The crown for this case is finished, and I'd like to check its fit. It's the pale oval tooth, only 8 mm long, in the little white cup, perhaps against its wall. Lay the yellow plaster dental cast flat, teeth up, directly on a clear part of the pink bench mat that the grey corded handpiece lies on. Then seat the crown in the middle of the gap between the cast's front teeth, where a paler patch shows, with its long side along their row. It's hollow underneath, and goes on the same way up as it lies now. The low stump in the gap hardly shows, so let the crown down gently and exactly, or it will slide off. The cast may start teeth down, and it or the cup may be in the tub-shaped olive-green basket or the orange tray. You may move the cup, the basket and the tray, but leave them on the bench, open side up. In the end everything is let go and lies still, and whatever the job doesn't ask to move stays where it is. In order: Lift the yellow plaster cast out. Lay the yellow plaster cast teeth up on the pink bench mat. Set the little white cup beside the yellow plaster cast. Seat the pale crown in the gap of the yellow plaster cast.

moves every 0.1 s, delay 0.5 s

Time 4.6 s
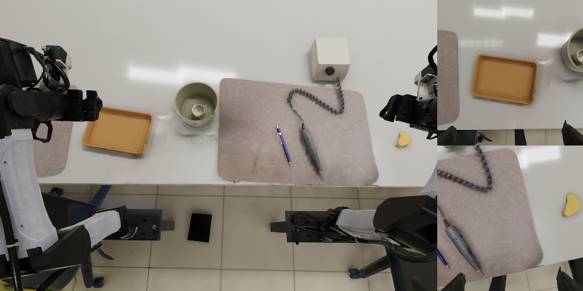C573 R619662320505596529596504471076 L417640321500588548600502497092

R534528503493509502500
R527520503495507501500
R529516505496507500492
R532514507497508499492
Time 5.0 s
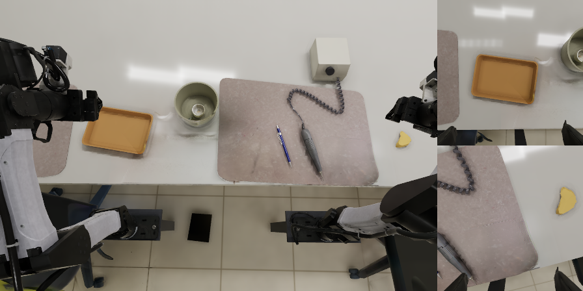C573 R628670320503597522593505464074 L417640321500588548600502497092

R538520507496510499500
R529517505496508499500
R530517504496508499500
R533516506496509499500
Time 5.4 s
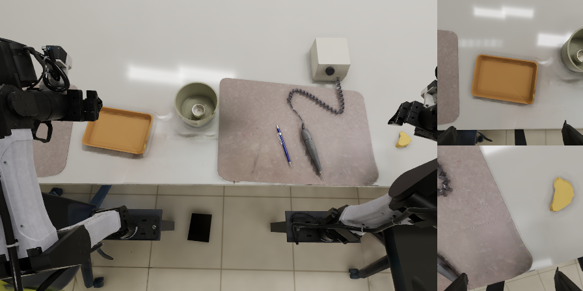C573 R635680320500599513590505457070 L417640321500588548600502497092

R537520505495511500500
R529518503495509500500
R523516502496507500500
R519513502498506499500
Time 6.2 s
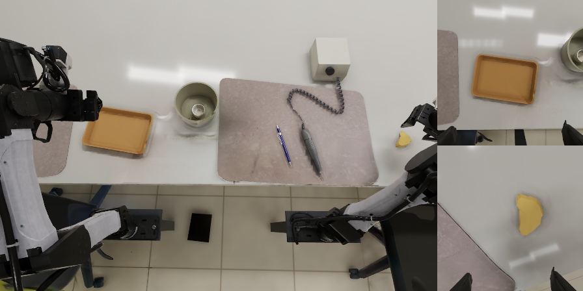C573 R653695321498600502582503442067 L417640321500588548600502497092

R510504503
R508505502
R507507502
R507510501
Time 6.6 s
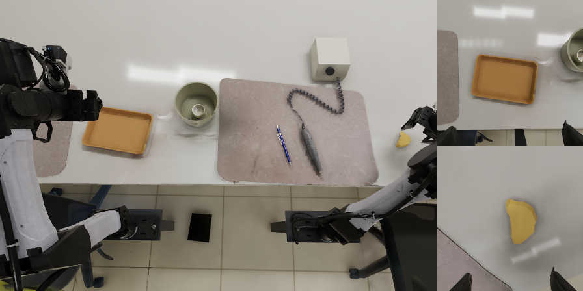C573 R656699321497600499580502439067 L417640321500588548600502497092

R505512500
R503512498
R502511496
R501509496
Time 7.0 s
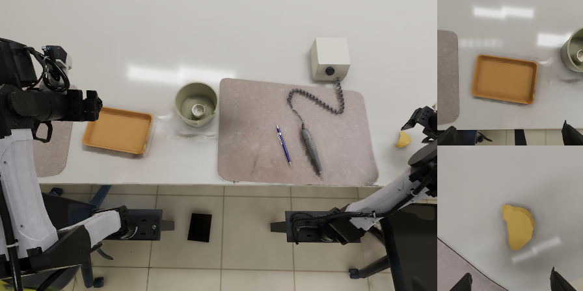C573 R657700322498600500579501439067 L417640321500588548600502497092

R502508496
R502508496
R502508496
R501507497
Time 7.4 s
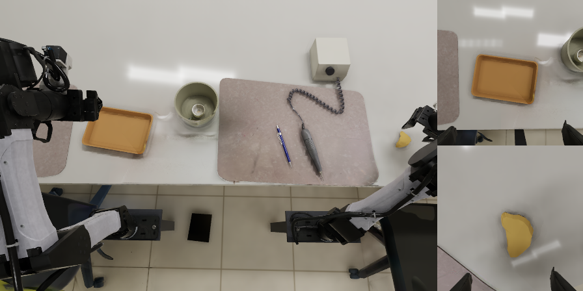C573 R658701323499600501579501439067 L417640321500588548600502497092

R501504498
hold
hold
hold
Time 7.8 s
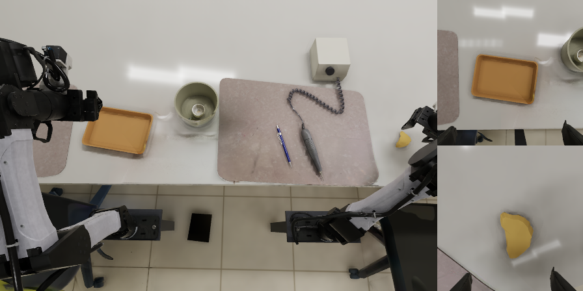C573 R658702322498600500579501439067 L417640321500588548600502497092

R501505500
R502509500501498499500
R502515499
R502517498499496501500
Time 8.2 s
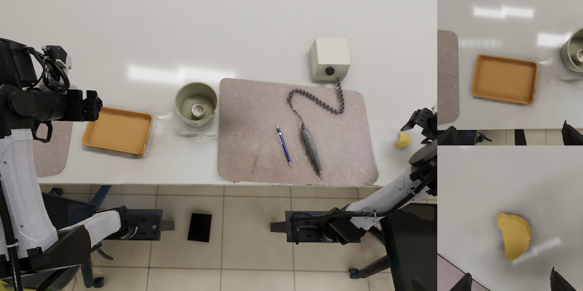C573 R659703322498600499578501438067 L417640321500588548600502497092

R502517498499496501500
R501517498499496501500
R500511498500496501500
R499509499500497500500
R499508500500497500500
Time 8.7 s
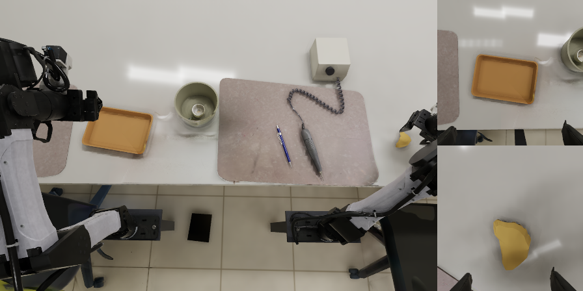C573 R660707322499600500578501438067 L417640321500588548600502497092

R498508499
R499507500
R499508500499497501500
R499508500
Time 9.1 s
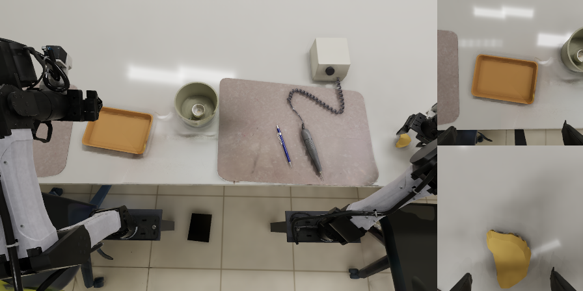C573 R660712321499600500579501439067 L417640321500588548600502497092

R499508500
R499504500
R498502500
hold
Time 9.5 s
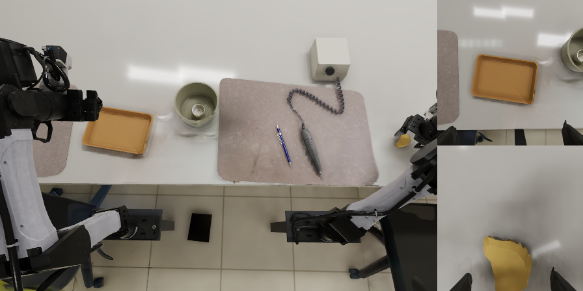C573 R660714321499600499579501439067 L417640321500588548600502497092

hold
hold
hold
R499500500500498500495
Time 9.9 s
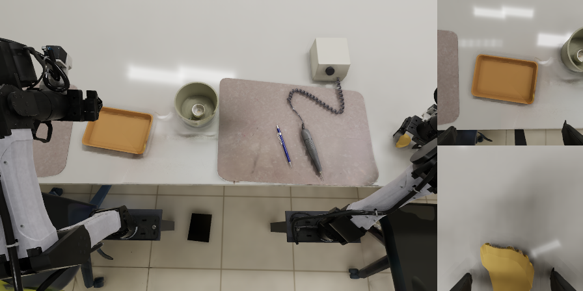C573 R660716321498600499579501439067 L417640321500588548600502497092

R499500500500498500495
R500500500501499500492
R500499501501499500492
R500499501501500500492
R499498501501500500492
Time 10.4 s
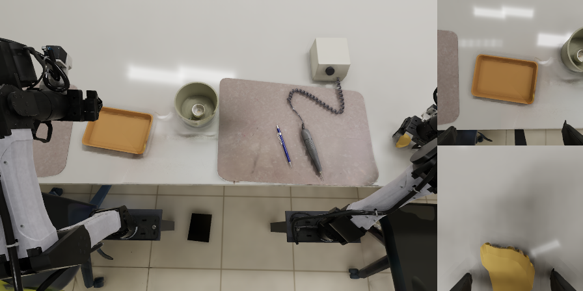C573 R660716321498600499580501440064 L417640321500588548600502497092

R499498501501500500492
R499498501501500500492
R498498501501500501492
R498498501501500501492
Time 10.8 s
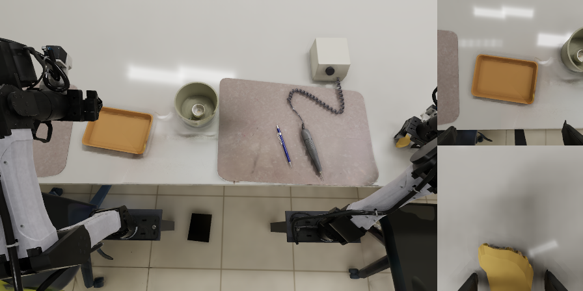C573 R660717321499600498581500441054 L417640321500588548600502497092

R498498501501500501492
R498498501501501501492
R499498501501501501495
R498499501501500501495
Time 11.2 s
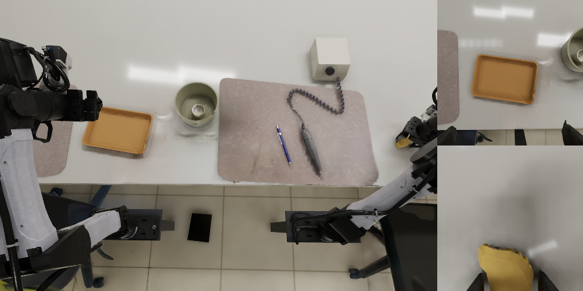C573 R660717321500600498581499441040 L417640321500588548600502497092

R499498501501500500506
R499499501
R499499501
R498499501
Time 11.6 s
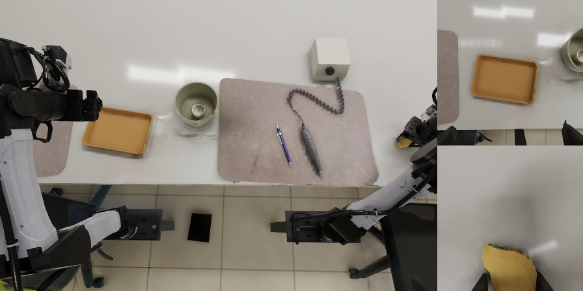C573 R660717321500600498581499441038 L417640321500588548600502497092

R498499501
hold
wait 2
L506501505503501499500
L511503511506503497500
